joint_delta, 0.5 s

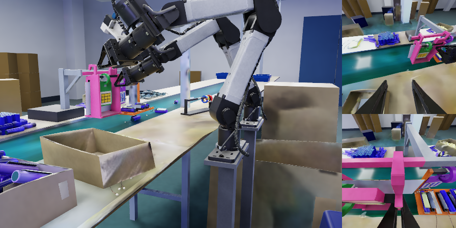R joints 43 115 85 -5 39 24, 470 69 172, 89 -2 -45, -3 -100 -1, 8. L joints 32 68 56 -25 38 25, 340 313 248, 86 -19 -47, -21 -98 0, 51. Camera -165 1025 258, 39 -90 -18, -92 -39 0

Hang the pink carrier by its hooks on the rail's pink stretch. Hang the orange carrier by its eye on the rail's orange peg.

R485512532482478485492 L500500500500500500501
